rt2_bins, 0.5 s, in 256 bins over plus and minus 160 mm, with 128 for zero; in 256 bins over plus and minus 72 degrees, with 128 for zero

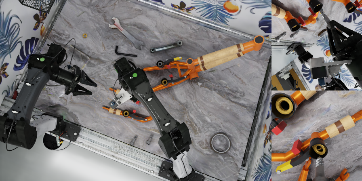R 256 29 133, 5 4 -100, 50 86 6, 20. L 191 181 221, 6 -86 -50, 78 -27 56, 39. Camera 15 -73 1181, 23 8 -97, 35 -94 0

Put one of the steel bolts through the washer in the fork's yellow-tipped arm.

0 129 129 118 125 129 128 255 128 128 128 128 128 128 147
